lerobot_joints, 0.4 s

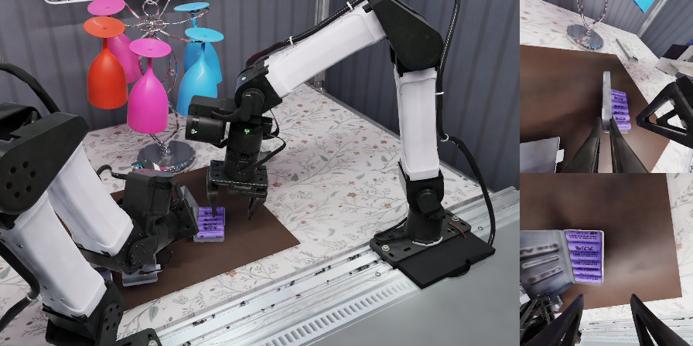R joints 59 102 69 -47 2 85, 184 -4 59, 10 13 -99, -42 -89 -16, 60. L joints -52 74 5 42 -12 -32, 214 88 61, 70 -56 -44, -41 -82 40, 9. Camera -498 322 621, 74 -42 -54, -49 -87 0
{"right_j1.pos": 59.1, "right_j2.pos": 101.9, "right_j3.pos": 68.7, "right_j4.pos": -47.3, "right_j5.pos": 1.5, "right_j6.pos": 84.6, "right_grip.pos": 66, "left_j1.pos": -52.1, "left_j2.pos": 73.9, "left_j3.pos": 4.9, "left_j4.pos": 41.8, "left_j5.pos": -11.5, "left_j6.pos": -32.3, "left_grip.pos": 10}

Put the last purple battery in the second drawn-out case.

{"right_j1.pos": 59.2, "right_j2.pos": 101.8, "right_j3.pos": 68.9, "right_j4.pos": -47.9, "right_j5.pos": 1.7, "right_j6.pos": 85.2, "right_grip.pos": 65, "left_j1.pos": -52.1, "left_j2.pos": 73.9, "left_j3.pos": 4.9, "left_j4.pos": 41.8, "left_j5.pos": -11.5, "left_j6.pos": -32.3, "left_grip.pos": 5}
